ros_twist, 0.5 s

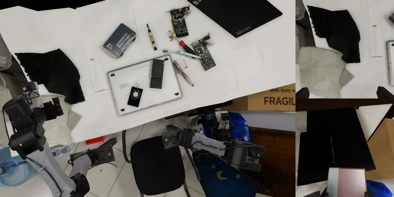R 44 -447 252, 74 -20 -64, -19 -98 8, 39. L 274 281 633, 49 2 -87, 1 -100 -2, 92. Camera 144 -79 1554, 6 -2 -100, -23 -97 0

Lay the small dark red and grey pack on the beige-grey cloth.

right_twist: {linear: {x: 0.026, y: 0.001, z: 0.180}, angular: {x: 0.01, y: 0.03, z: 0.13}}
right_gripper: {position: 0.029}
left_twist: {linear: {x: 0.000, y: 0.000, z: 0.000}, angular: {x: 0.00, y: 0.00, z: 0.00}}
left_gripper: {position: 0.092}
